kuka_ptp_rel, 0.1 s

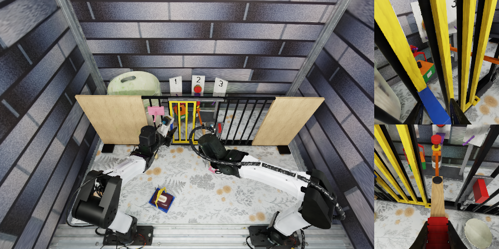R joints 53 89 68 -15 39 25, 347 -26 215, 87 11 -48, 13 -99 0, 23. L joints -16 85 43 30 15 13, 424 134 204, 84 -51 -20, -54 -82 -18, 34. Camera -128 70 886, 64 -1 -77, 0 -100 1

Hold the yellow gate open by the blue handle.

R: PTP_REL {A1 -0.14, A2 0.53, A3 0.58, A4 -0.13, A5 0.04, A6 -0.09}
R: GRIP(0.0)
L: PTP_REL {A1 0.06, A2 0.02, A3 0.02, A4 -0.01, A5 0.15, A6 0.03}
L: GRIP(32.5)
